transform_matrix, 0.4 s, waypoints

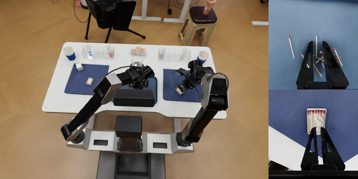R 293 -322 52, 18 13 -98, 59 -81 0, 8. L 333 -44 16, 43 -5 -90, 0 -100 5, 15. Camera -177 -21 909, 47 1 -88, 2 -100 1
right matrix: 0.786 0.592 0.179 0.293 0.578 -0.806 0.131 -0.322 0.222 0.000 -0.975 0.052; gripper: 0.008
left matrix: 0.902 -0.001 0.431 0.333 0.021 -0.999 -0.048 -0.044 0.431 0.052 -0.901 0.016; gripper: 0.015

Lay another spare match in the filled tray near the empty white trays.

right matrix: 0.784 0.592 0.185 0.300 0.577 -0.806 0.132 -0.339 0.227 0.003 -0.974 0.065; gripper: 0.007
left matrix: 0.910 -0.003 0.414 0.332 0.014 -0.999 -0.039 -0.043 0.414 0.041 -0.909 0.010
